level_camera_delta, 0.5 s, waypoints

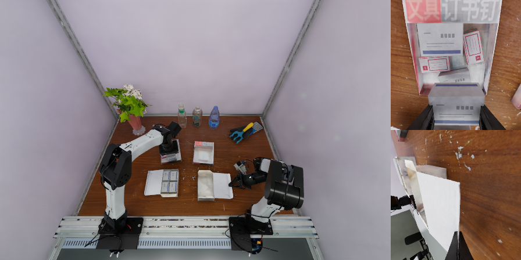R 193 837 307, -77 64 -1, 64 77 -1, 1. L -150 801 491, -2 98 20, 98 -2 20, 47. Camera 889, 0 77 64, 100 0 0

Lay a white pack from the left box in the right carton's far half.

R500500500500500500499 L542474469506552504481
